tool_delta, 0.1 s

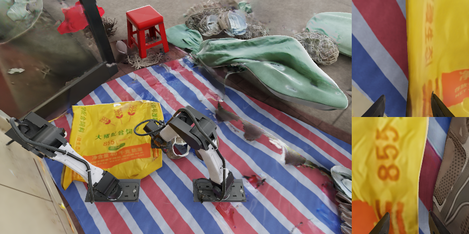R -78 947 452, -13 94 32, 99 13 4, 46. L -562 924 381, 0 98 20, 100 -1 9, 56. Camera 1020, 1 83 55, 100 -1 0

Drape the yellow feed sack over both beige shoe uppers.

R497501507500500500500 L499503507500500500500
